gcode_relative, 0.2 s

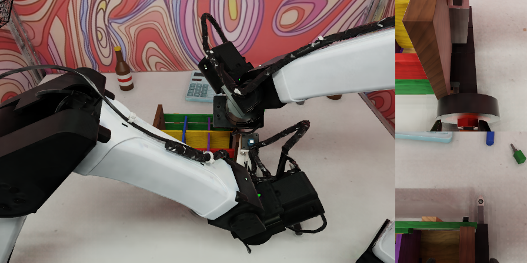R 343 -109 105, 67 -3 -74, -5 -100 0, 39. L 218 -119 40, 86 -7 -51, -8 -100 0, 29. Camera -127 -34 495, 74 2 -68, 0 -100 -3

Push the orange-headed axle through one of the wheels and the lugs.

T1 G91 G1 X-0.1 Y0.0 Z-0.1 A0.0 B0.0 C0.0 S40.5
T2 G91 G1 X-5.5 Y-0.2 Z2.8 A0.0 B0.0 C0.0 S30.1
